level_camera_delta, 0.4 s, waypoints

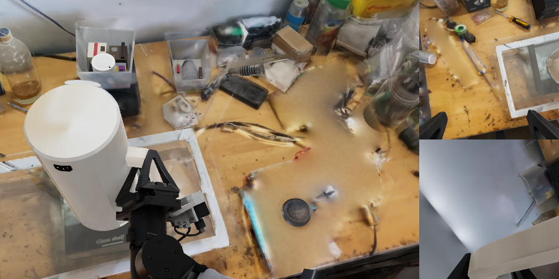R -43 637 331, -9 -11 99, -52 85 5, 44. L -399 583 242, -6 87 49, 100 3 6, 92. Camera 893, 8 85 51, 100 -10 0

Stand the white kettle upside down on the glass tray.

R508497496508500516456 L500500500
